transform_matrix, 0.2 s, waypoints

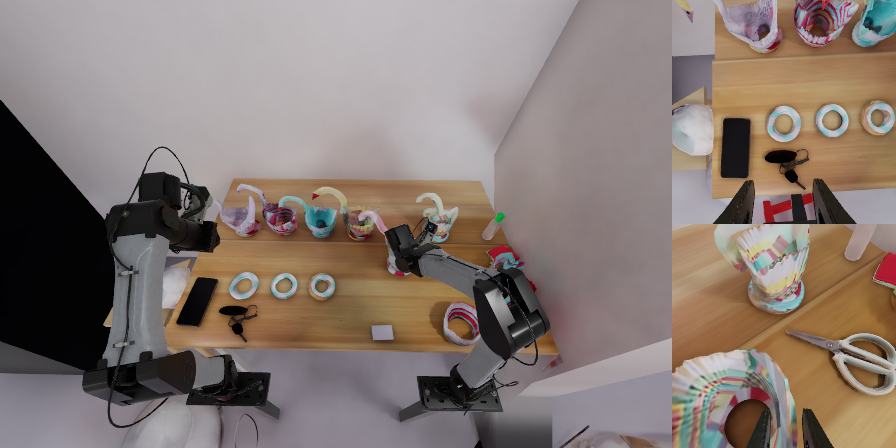R 387 -249 114, 60 -47 -65, -61 -79 1, 23. L 276 346 317, 47 -3 -88, -5 -100 1, 42. Camera -120 24 881, 63 1 -78, 2 -100 1
right matrix: 0.519 -0.607 0.602 0.387 -0.389 -0.794 -0.466 -0.249 0.761 0.008 -0.649 0.114; gripper: 0.023
left matrix: 0.884 -0.045 0.466 0.276 -0.037 -0.999 -0.028 0.346 0.466 0.007 -0.885 0.317; gripper: 0.042

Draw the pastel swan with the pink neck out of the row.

right matrix: 0.525 -0.603 0.601 0.387 -0.382 -0.797 -0.467 -0.245 0.761 0.015 -0.649 0.124; gripper: 0.036
left matrix: 0.874 -0.123 0.470 0.273 -0.098 -0.992 -0.079 0.303 0.476 0.023 -0.879 0.302; gripper: 0.037
